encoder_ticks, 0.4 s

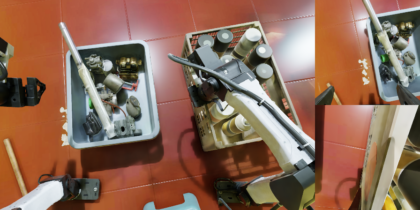R joints 30 102 88 -69 3 8, 313 -138 145, 14 3 -99, 38 -93 3, 10. L joints 12 78 98 -84 7 12, 279 350 311, 47 -1 -88, -3 -100 0, 92. Camera 103 0 799, 26 1 -96, 2 -100 0
2386,3204,3048,1265,2081,2134,10,2181,2935,3168,1096,2124,2187,92

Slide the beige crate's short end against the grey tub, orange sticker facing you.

2376,3052,2970,1288,1980,1781,0,2181,2935,3168,1096,2124,2187,92
